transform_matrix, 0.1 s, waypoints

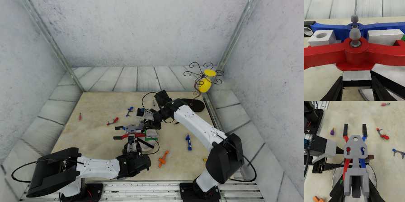R 277 -19 211, -4 71 -71, 100 6 1, 34. L 236 53 88, 94 6 -34, 6 -100 -1, 42. Camera -55 -55 792, 66 -1 -75, -1 -100 0
right matrix: -0.044 0.998 -0.035 0.277 0.704 0.056 0.708 -0.019 0.709 0.007 -0.705 0.211; gripper: 0.034
left matrix: 0.340 0.059 0.939 0.236 0.013 -0.998 0.058 0.053 0.940 -0.007 -0.340 0.088; gripper: 0.042

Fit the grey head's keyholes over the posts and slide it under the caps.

right matrix: -0.039 0.998 -0.041 0.276 0.707 0.056 0.705 -0.019 0.706 -0.002 -0.708 0.206; gripper: 0.000
left matrix: 0.337 0.061 0.939 0.236 0.024 -0.998 0.056 0.053 0.941 0.004 -0.338 0.088; gripper: 0.000
